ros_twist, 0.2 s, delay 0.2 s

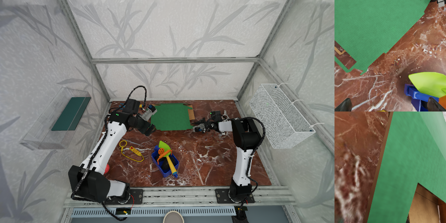R 453 -130 30, 33 82 -46, 65 15 75, 24. L 311 163 235, 39 -44 -81, -70 -71 5, 83. Camera -133 63 882, 65 0 -76, -1 -100 -1

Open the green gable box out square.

right_twist: {linear: {x: 0.001, y: -0.003, z: 0.000}, angular: {x: 0.00, y: 0.00, z: 0.00}}
right_gripper: {position: 0.024}
left_twist: {linear: {x: -0.002, y: 0.002, z: 0.002}, angular: {x: 0.01, y: -0.03, z: -0.01}}
left_gripper: {position: 0.085}
